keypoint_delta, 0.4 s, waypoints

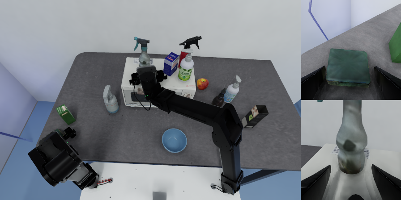R -16 611 588, -14 24 96, 99 -1 15, 68. L -470 831 333, -61 53 58, 69 0 73, 79. Camera 845, 0 83 56, 100 -1 0

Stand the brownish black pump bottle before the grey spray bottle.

R547497462496498501505499502 L502480498498491506492491499
